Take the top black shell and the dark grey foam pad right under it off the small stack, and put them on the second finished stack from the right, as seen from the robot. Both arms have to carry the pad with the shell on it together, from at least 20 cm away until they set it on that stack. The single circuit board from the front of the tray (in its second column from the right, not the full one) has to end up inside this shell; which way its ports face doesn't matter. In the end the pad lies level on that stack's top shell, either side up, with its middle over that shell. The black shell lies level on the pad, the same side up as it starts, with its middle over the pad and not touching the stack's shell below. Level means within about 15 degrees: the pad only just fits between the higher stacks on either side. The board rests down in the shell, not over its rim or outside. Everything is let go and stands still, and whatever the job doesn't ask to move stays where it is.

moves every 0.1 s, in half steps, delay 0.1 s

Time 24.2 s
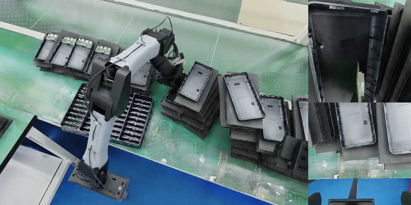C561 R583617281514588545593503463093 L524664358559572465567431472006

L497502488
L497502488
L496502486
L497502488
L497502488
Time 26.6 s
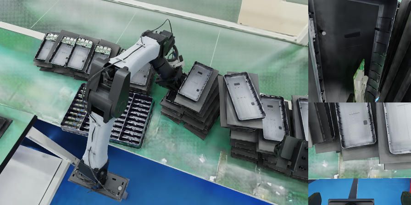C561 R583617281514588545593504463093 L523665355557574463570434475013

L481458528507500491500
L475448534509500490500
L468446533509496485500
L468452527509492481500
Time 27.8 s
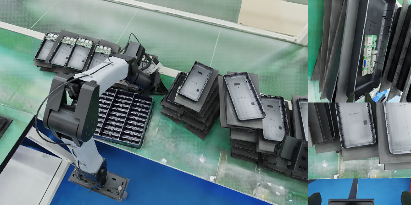C561 R583617281514588545593504463093 L509663351581557488556418488014

L476494458479464457500
L473498457478464457500
L477504460478464459500
L479512461477466460500
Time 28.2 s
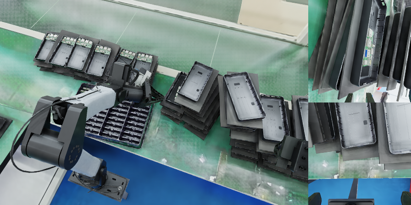C561 R583617281514588545593504463093 L505665345592539507539408494016

L486508473475476472500
L489516479475478476500
L495510489488478477500
L495518489489478479500
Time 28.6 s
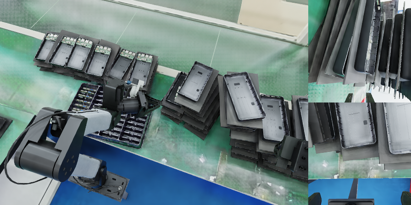C561 R583617281514588545593504463093 L504667340595523520524403500016

L496526491481484486500
L499532492481486491500
L500524496489486489500
L502526495491484489500
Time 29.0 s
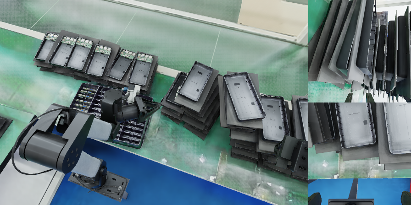C561 R583617281514588545593504463093 L503668338595515529515401503016

L499530494489484489500
L500530496490484491500
L498524501490488496500
L497520503490492498500
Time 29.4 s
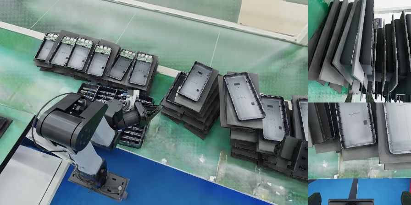C561 R583617281514588545593504463093 L504671336593509536508400504016

L498508505
L502508504
L503508501
L503506501
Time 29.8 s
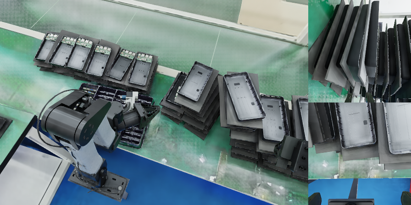C561 R583617281514588545593504463093 L503672337592509539507400507016

L503504501
hold
hold
hold
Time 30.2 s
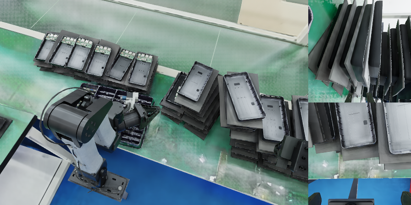C561 R583617281514588545593504463093 L504673337592510539507401508016

L503496501
hold
L507496510503504501500
L511496517
L511496517
L510498513503504501500
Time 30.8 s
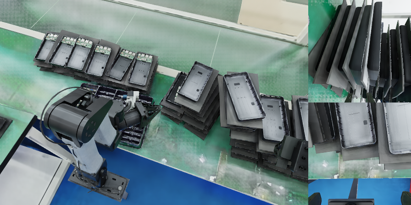C561 R583617281514588545593504463093 L504673338592509538507401507016

L512502512
L510502509
L510502509
L510502509
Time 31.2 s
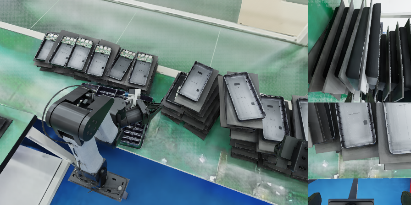C561 R583617281514588545593504463093 L506673340592509538507401507016

L514500512
L512500512
L507502510
L504502509
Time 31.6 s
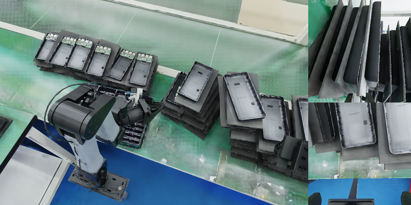C561 R583617281514588545593504463093 L507673341593509536507400507016

L503502507501500502483
L501502508501500502483
L501502506
L501504506
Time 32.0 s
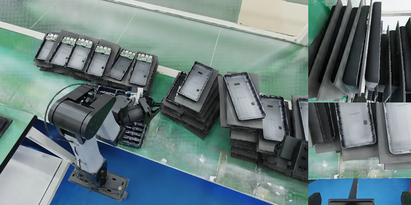C561 R583617281514588545593504463093 L508672341593509536507400506001

L500504504
L499504503
L498504501
L498506501
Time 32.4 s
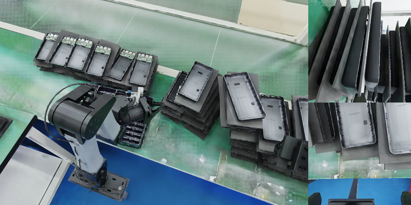C561 R583617281514588545593504463093 L508672342593509536508400506001

L498504501
L498504501
L498504501
L498504501
L499504498
hold
hold
L497504499
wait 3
R485496506506490489492 L494500502
R471490514512480477492 L488498507
R461486515515474470489 L482490514
R461486510516476467492 L477486516498498501499
